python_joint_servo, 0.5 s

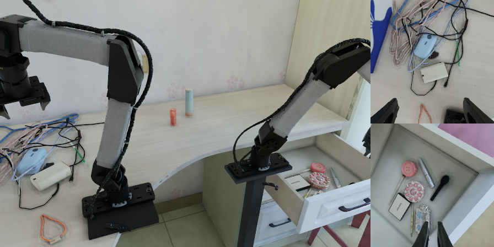R joints -115 118 82 -54 -26 -56, -95 -603 33, 40 -18 -90, -81 -54 -25, 13. L joints 69 72 83 -84 24 52, 147 426 263, 47 11 -87, 24 -97 1, 81. Camera -614 244 605, 82 -29 -50, -33 -94 0
right.servo_j([-2.015, 2.066, 1.435, -0.946, -0.448, -0.979])
right.gripper.move(0.013)
left.servo_j([1.212, 1.253, 1.446, -1.462, 0.419, 0.902])
left.gripper.move(0.081)

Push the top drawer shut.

right.servo_j([-2.368, 2.568, 1.904, -1.489, -0.485, -0.956])
right.gripper.move(0.000)
left.gripper.move(0.082)
